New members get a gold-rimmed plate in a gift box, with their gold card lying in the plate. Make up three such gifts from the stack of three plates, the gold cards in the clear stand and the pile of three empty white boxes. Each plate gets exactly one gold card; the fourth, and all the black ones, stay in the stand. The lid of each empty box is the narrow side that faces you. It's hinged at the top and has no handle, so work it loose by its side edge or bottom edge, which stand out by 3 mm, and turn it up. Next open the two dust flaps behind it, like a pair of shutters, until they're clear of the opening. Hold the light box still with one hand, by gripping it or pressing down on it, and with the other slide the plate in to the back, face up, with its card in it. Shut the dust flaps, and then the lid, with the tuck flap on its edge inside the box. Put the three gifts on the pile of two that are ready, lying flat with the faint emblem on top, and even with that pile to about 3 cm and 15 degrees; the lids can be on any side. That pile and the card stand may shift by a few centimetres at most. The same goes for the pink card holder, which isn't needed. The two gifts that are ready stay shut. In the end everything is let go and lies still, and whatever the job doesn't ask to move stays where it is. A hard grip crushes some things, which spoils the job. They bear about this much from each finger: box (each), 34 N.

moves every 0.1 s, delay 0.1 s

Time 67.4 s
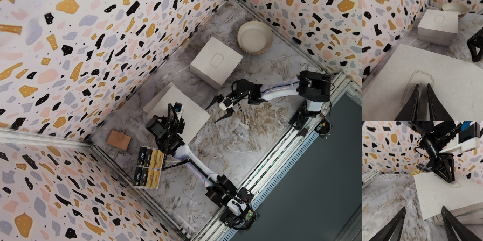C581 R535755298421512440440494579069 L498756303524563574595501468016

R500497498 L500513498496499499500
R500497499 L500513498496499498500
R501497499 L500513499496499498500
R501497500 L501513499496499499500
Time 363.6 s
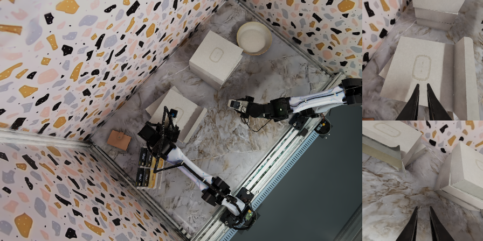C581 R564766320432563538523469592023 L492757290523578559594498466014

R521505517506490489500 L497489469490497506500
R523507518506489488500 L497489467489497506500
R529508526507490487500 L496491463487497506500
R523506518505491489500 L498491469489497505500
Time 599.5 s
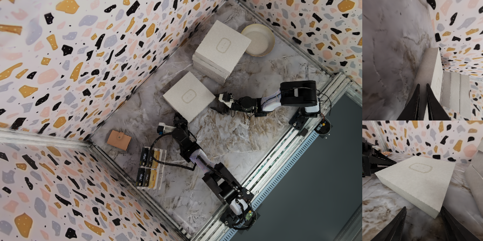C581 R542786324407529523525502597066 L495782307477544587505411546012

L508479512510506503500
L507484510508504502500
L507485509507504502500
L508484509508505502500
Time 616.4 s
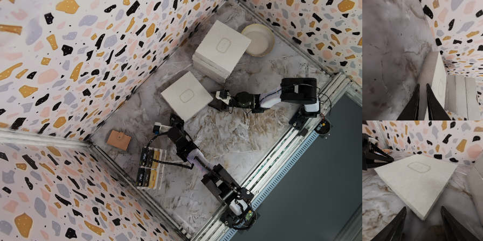C581 R540786327407531520521500598066 L490783305474550582511417554013

L500507496497499498500
L499505497
L501503499
L503502501
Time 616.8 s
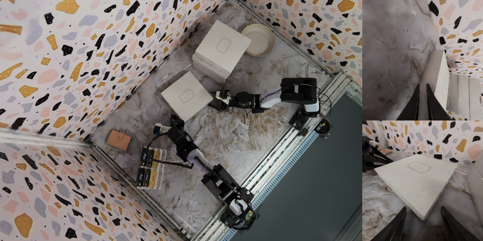C581 R540786327407531520521500598066 L491784305475552581509418556013

L505502503499501500500
L507502504500502500500
R499500498499498500500 L510502505500503499500
R499500496 L513501507500504499500
R498500495499497501500 L515502509500505499500
R498499494499496501500 L516502509500505499500
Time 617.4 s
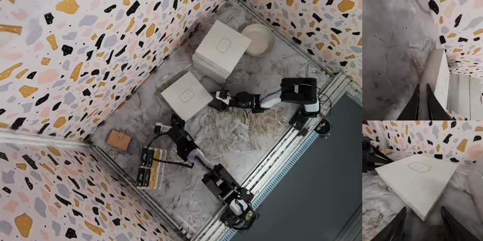C581 R540786327407532519520500598066 L492784306476553582510418556013

R498499494499496501500 L516501508500505499500
R498499493499496501500 L516501508500505498500
R498499494499496501500 L516501507501505498500
R498499495499497501500 L516501507501506498500
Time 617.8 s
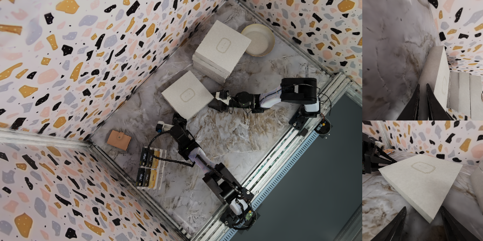C581 R539786326407532517518501598066 L494784307477553582511418556013

R498498495499496501500 L518501508501507498500
R498499494499496501500 L520501509501507497500
R498499494499496501500 L520501509501507497500
R498499494499496501500 L520501509501507497500
R498498494499496501500 L520501509501507498500
R498498494499497501500 L520501509501507498500
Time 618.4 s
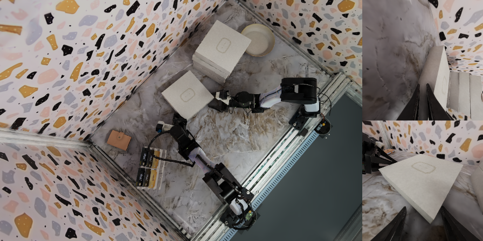C581 R539786326406532516517501599066 L494784307477553582510418556013

R498499495 L519501508501507498500
R498498494499497501500 L517501507501507498500
R498498494499497501500 L516501507501506498500
R498498493499497501500 L516501506501506498500
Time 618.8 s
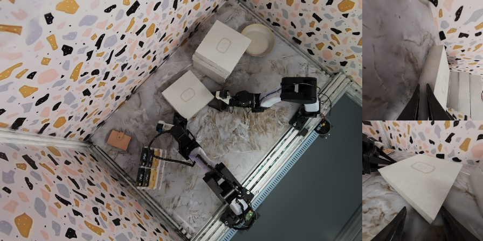C581 R540786327407532516518501598066 L495784307478553582511418556013

R498498493499497501500 L515501506501506498500
R498498492499497501500 L514501505501506498500
R498498492500497501500 L513501505501505498500
R498498492500497501500 L513501505501505498500
R498498492500497501500 L513501505501505498500
R498498492499497501500 L513501505501505498500
R498498493499497501500 L513501505501505498500
R498498493499497501500 L513501505501505498500
R498498493500497501500 L514501505501505498500
R498498493500497501500 L513501505501505498500
R498498493500497501500 L513501505501505498500
R498498493499497501500 L512500506501505499500
R498498493499497501500 L512498506502505499500
R498498493499497501500 L511497507503505500500
R498498493500497501500 L510495508503505500500
R498498493500497501500 L510493509504505501500
R498498493500497501500 L510491510505506501500
R498498493499497501500 L509489511506506502500
R498498493499497501500 L509488512507506502500
R498498493499497501500 L509485513508507503500
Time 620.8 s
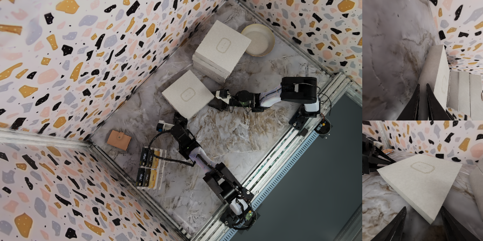C581 R540786327407532517518501598066 L495784308478552582511417555013

R498498492500497501500 L510484513508507503500
R498498493500497501500 L510484513508507503500
R498498493500497501500 L510484513508507503500
R498498493500497501500 L511483514509508503500
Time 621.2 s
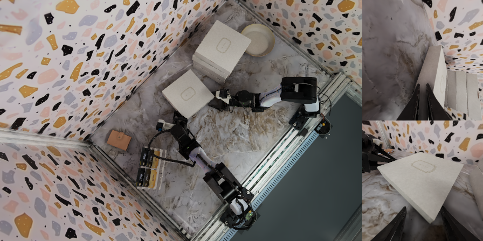C581 R540786327407532517518501598066 L495782309478549584513416552013

R498498493499497501500 L512481514509508504500
R498498493499497501500 L512484513508508503500
R498497493500497501500 L512487511507508502500
R498498493500497501500 L513490510505507501500
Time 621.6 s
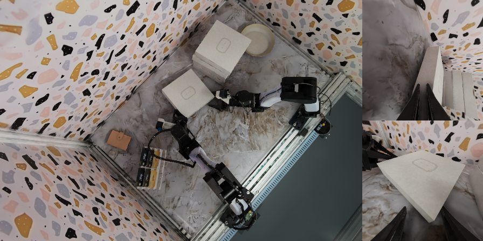C581 R540786327407532517518501598066 L494779310477545586516414549013

R498497493500497502500 L513492509505507501500
R498497493500497502500 L513493509504507500500
R498497493499497501500 L513493509504507500500
R498497493500497501500 L513494508504507500500
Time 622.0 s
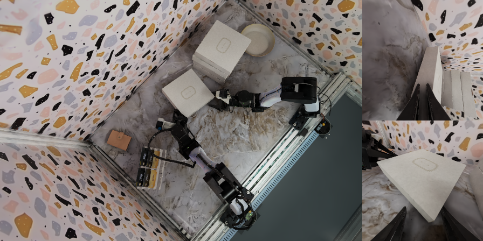C581 R540786327407532517518501598066 L494779310477544587517414548013

R498497493500497501500 L513494508504507500500
R498497493500497502500 L513494508504507500500
R498497493500497502500 L513494508504507500500
R498497493500497501500 L513495508503507500500
R497497493500497501500 L513495508503507500500
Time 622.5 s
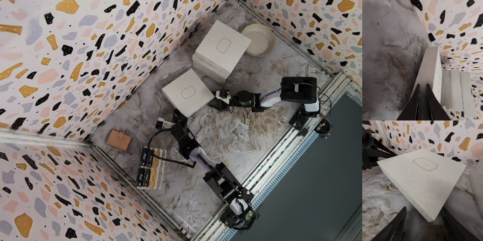C581 R540786327407532516518501598066 L494778311477543587517414548013

R497497493500497501500 L513495508503507500500
R497497493500497501500 L513495508503507500500
R498497493500497501500 L513495508503507500500
R497497493500497501500 L513495508503507500500
R497497493500497501500 L510495507503505501540
R497497493500497501500 L507495507503503502540
R497497493500497502500 L508496507502504501531
R497496494500498502500 L510499506501504500511
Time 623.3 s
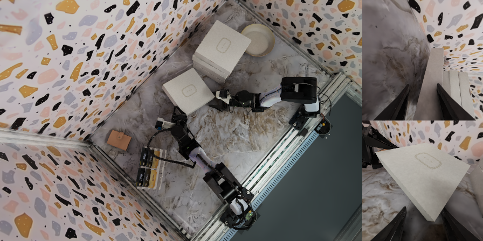C581 R540787327407533516517501598066 L494777311476541588518413546056

R497496494500498502500 L510500505501504500506
R497496495 L510502504500504500500
R497496495 L512502505501504497500
R497496495 L513502505502503493500
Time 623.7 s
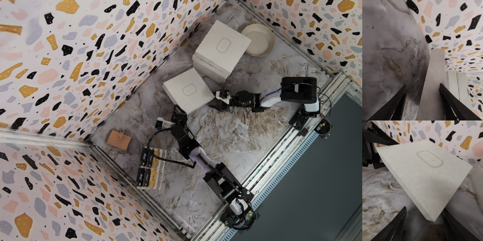C581 R540787327407533516517502599066 L494776311476540588518412545062

R497495495 L514501505503503488500
R497495495 L515501505504502485500
R497495496 L517500505505502482500
R497495497 L518500505506502480500
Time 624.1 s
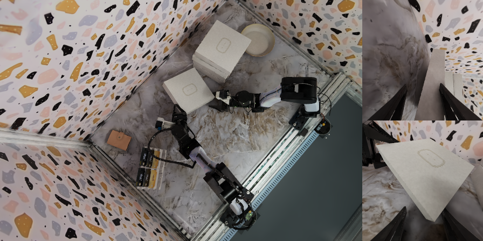C581 R540787326407533515516502599066 L494775312478539589507409541062

R497495499 L519500506506503479500
R497495500 L520500506506503478500
R497494501 L520501505505504478500
R497494502 L520501504505504479500
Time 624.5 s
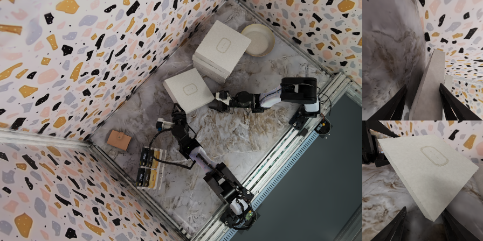C581 R540787325407533513515502599066 L496773314482535592490407534062

R497494502 L520502504504504480500
R497494503 L519503503503504480500
R497494503501501503500 L519504503502504481500
R497494504501501503500 L518505502502505481500
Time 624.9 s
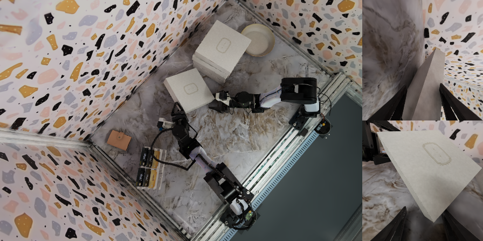C581 R540787324407534513514502599066 L498770315487532594475407528062

R497494504501501503500 L516507501500505486500
R497494504501502503500 L514510500499504490500
R497493504501501503500 L512512499498504493500
R497493504501501503500 L511513499497504494500
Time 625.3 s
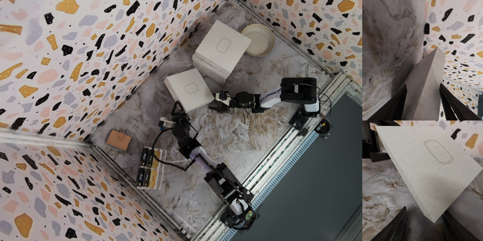C581 R540788324407534512514502599066 L500768316490529595468409525062

R497493504501501503500 L510514498497504495500
R497493504501501503500 L509515498496503495500
R497493504501501503500 L509515497496503496500
R497494504 L509515497496503496500
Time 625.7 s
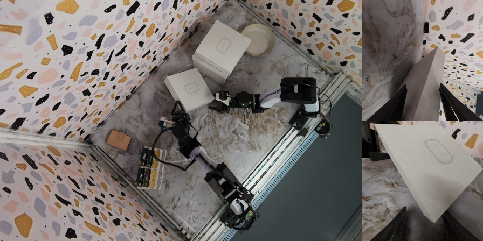C581 R540788324407533512514502599066 L500768316491529595467409525062

R497494504 L509515497496503496500
R497493504 L509516497496503496500
R498494504 L509516497496503496500
R498493504 L508516497496503496500
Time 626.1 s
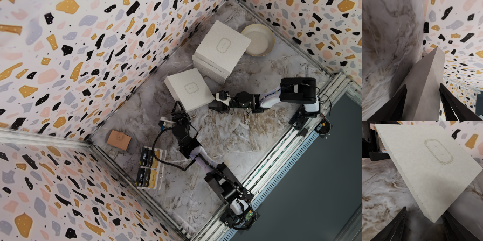C581 R540788324406533512514502599066 L500768316491529595467409524062

R498494504 L509516497496503496500
R498494503 L509516497496504496526
R498494503 L509516497496504497526
R498495504 L508516496496505499514
R498496504 L504515494496505503500
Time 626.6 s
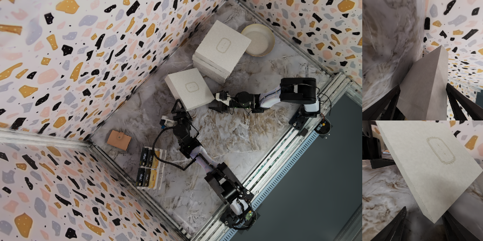C581 R540787324406532512514502599066 L502768316494529596467409525088

R498496503 L506515494496508508500
R498495502 L508515494496511513500
R498494501 L509515493497513516500
R498493501 L511515493497515518500
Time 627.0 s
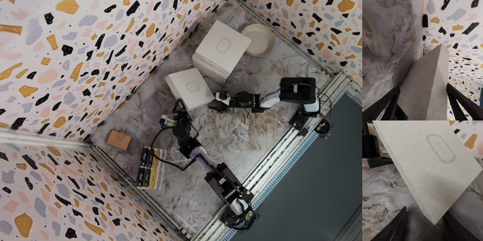C581 R540788325406533513514502599066 L503767316497528596478406526089

R497493501 L514517492497516519500
R497493500 L516519492496517519500
R497492500 L518521492496517519500
R497492499 L519525491495517518500
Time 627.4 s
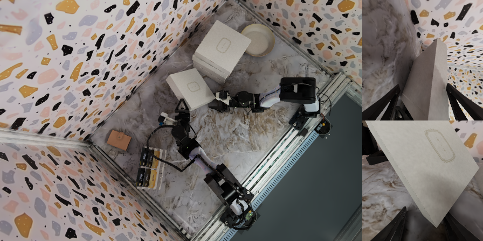C581 R540788325407534513515502599066 L504764316502524597502403524089

R497491499 L519530490494517517500
R497491498 L519535488493516516500
R497491497 L517537489492513510500
R496490497500500503500 L517539490491510504500
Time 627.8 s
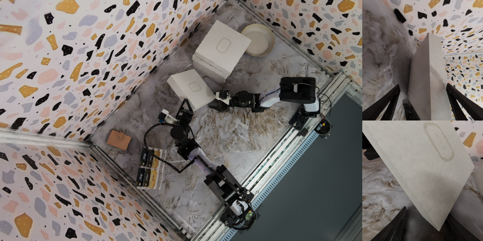C581 R540789326407534514516502599066 L505762315508521597524405519089

R496490496500499503500 L517539492490507499500
R496490495500499503500 L516540493489506497500
R496490495500499503500 L515540493489505496500
R496490495500499503500 L515540493489505495500
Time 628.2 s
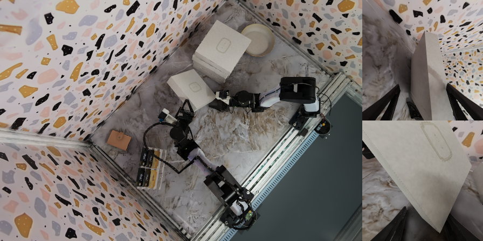C581 R540789327407534515517502599066 L506761315510521597528406518089

R496490494500498503500 L515540493489505495500
R496490494500498504500 L515540493489504495500
R496490494500498504500 L514540493489504495500
R496490494500498504500 L514541493489504495500
R496490494500498504500 L514541493489504495500
R496489494500498504500 L514541493489504495500
R496489493500498504500 L514541493489504495500
R496490493500498504500 L500500500500500500500
R496490493500498504500
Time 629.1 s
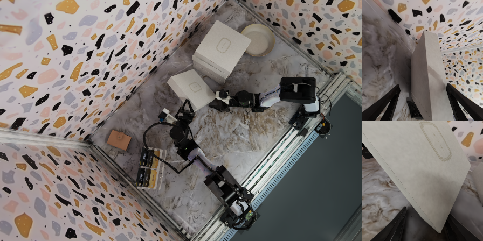C581 R540789327407534515517502599066 L506761315510521597528406517089

R496490494500498504500
R496490493500498504500 L498504500
R496490494500498503500 L496505500
R496490494500498503500 L496506500498497501500
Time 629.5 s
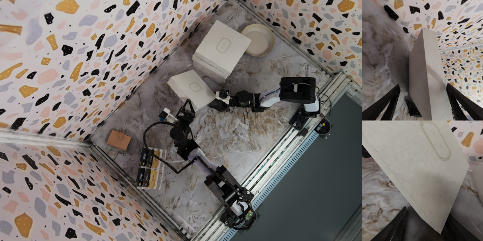C581 R540789327407534515517502599066 L507760315513520597528405515089

R496490494500498503500 L495506500498497501500
R496490495500499503500 L495507500498497500500
R496490497500499503500 L495509500498497500500
R496490499500499503500 L495510500497497500500
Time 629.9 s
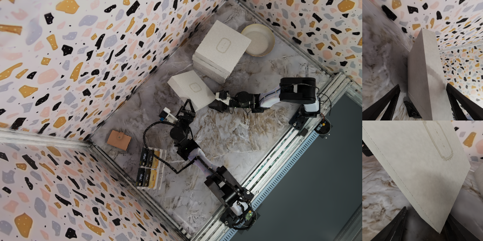C581 R540789325407534514516502599066 L507759315514519597529405514089

R496490501500500503500 L495511500497496500500
R497490501500500503500 L495512500497496500500
R497491502500500503500 L495512499497496500500
R497491502500500503500 L495513499496496499500
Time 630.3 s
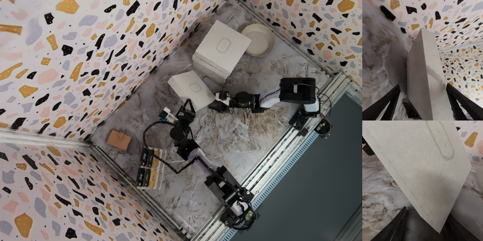C581 R540789325407534513515502599066 L507758315514518597529405513089

R497491502500501503500 L495513499496496499500
R498491502500501503500 L495514499496496499500
R498492503500501503500 L495514499496496499500
R498492502 L495515499496496499500
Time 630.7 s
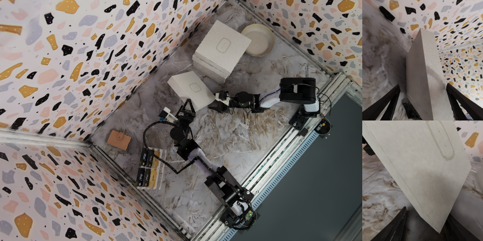C581 R540788325407534513514502599066 L507758315514517598529405513089

R498493502 L495515499496496499500
R498493502 L495515499496496499500
R498494502 L495516499495496499500
R498494502 L495516499495496499500
R498494502 L495517499495496499500
R498494502 L494514497496497496477
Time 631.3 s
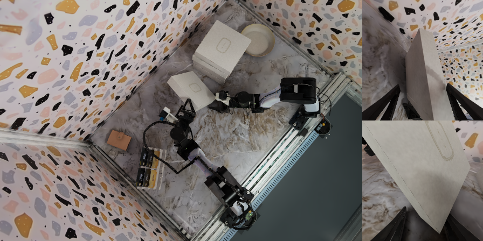C581 R540788325407534513515503599066 L507757315513517598530405513089

R498494502 L494512496497497492477
R498494502 L494513495496497489488
R499495502 L494516494495496486500
R499496501 L493516493495496485500
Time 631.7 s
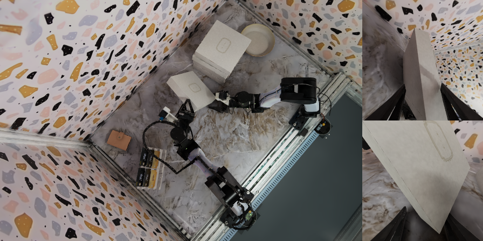C581 R540787325407533513515503599066 L508755315515515598525404511067

R499496501 L492515492495496484500
R499497501 L489514492496496488500
R500498501 L487514491497495492500
R500498501 L484513491498494496500
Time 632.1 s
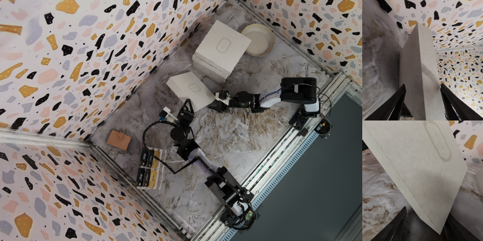C581 R539787325406533513515503599066 L509754315518514597515402511067

R501498501 L482512491499494498500
R501498501 L481513492498493499500
R501499501 L481513492498493499500
L480514493497492499500
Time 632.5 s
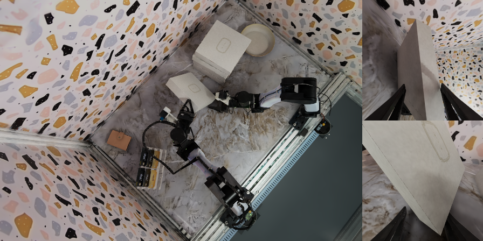C581 R539786325406532513515503599066 L510754315520512597515402510067

L480514493497492499500
L480514493497492499500
L480514493497492499500
L482514493497492499500
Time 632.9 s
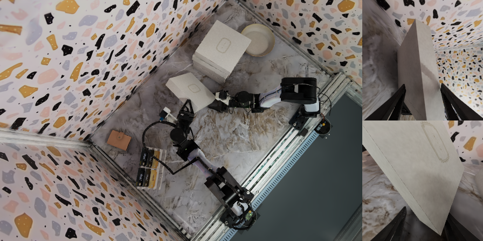C581 R539786325406531513515503599066 L509754314519513597514402510067

R502502501 L485512496498493499500
R502505501 L488510499498494500500
R503506501 L491507501499496500500
R503506501 L493506501499496500500
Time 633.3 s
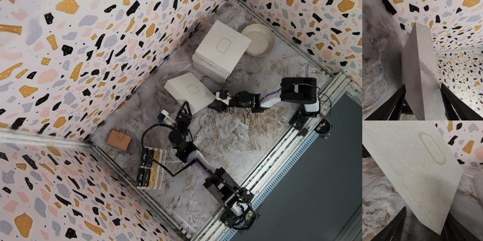C581 R539785325405530513515502599066 L506756313516514598513402512067

R503506500 L495504501
R503506500 L497501501
R503506500
R503506500
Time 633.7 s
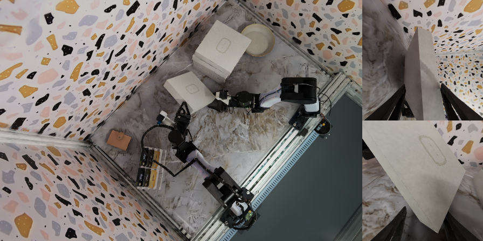C581 R539785325405530514515502599066 L504758313512515598513402514067

R502506500 L501498501
R502505500 L501498500
R502505500 L502498500
R502505500 L501498500
R502505500 L501498501
R502505500 L501498500
R502505500 L501498500
R502505500 L501497500
R502504500 L501497500
R501504500 L501497500
R501504501 L501497500
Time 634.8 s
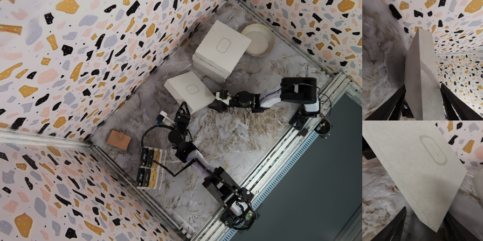C581 R539785325405530513514502599066 L504758313512515598512402514067

R501504501 L501498500
R501504501 L501498500
R501504501 L501498500
R501503501 L501498500
R501503501 L501498500
R501503501 L501498500
R501503501 L501498500
R501503501 L500498500
R501503501 L500498500
R501503501 L500498501
R501503500 L499497500
R501503500 L498496499502500501500
R501503501 L497495499
R501502500 L495494498502499502500
